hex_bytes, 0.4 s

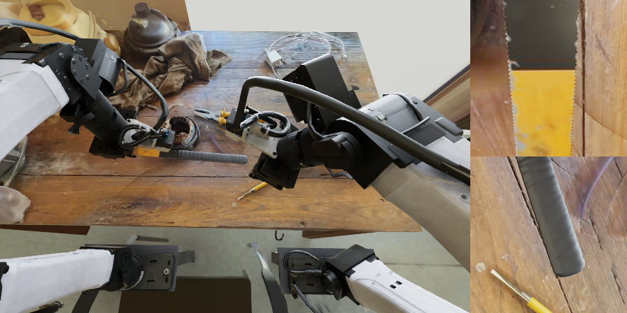R 46 404 157, -45 87 18, 39 1 92, 56. L -237 453 207, -1 100 -1, -9 -1 -100, 21. Camera 559, -1 92 38, 100 1 0

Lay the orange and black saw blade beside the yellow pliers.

8008008008008008006468C96BC7CD80A8199B3FFF
